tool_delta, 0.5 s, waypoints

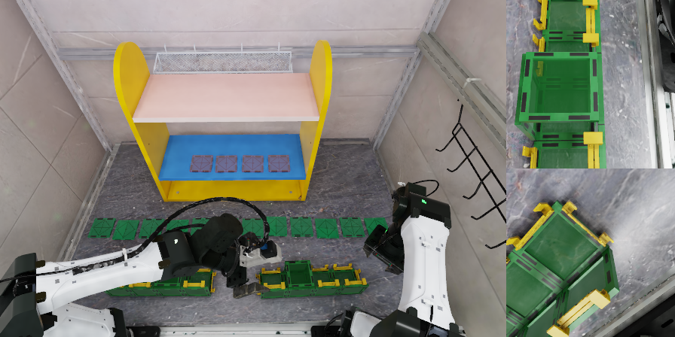R 316 705 278, -1 100 0, 71 1 -70, 48. L 21 687 250, 76 65 3, 3 0 -100, 93. Camera 888, -1 77 64, 100 1 0

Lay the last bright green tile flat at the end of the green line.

done
